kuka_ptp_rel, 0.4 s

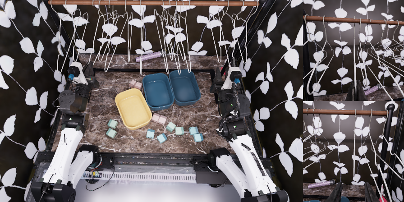R joints 12 40 38 14 10 -3, 299 -269 397, 98 3 20, 3 -100 0, 36. L joints -2 42 38 22 5 -1, 306 272 411, 95 -13 28, -14 -99 0, 4. Camera -170 9 961, 49 1 -87, 3 -100 0

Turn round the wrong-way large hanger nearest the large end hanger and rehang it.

R: PTP_REL {A1 9.56, A2 -18.11, A3 -8.28, A4 -0.92, A5 3.15, A6 13.53}
R: GRIP(36.4)
L: PTP_REL {A1 0.59, A2 5.60, A3 9.46, A4 -8.25, A5 -0.72, A6 -5.68}
L: GRIP(0.0)
